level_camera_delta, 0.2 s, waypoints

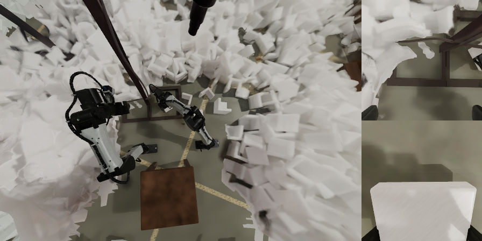R -91 865 294, -7 99 15, 83 -3 56, 80. L -330 578 184, -3 89 46, 99 -2 11, 94. Camera 894, 4 98 18, 100 -4 0

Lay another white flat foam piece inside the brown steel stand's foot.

R500509498498499500493 L500500500
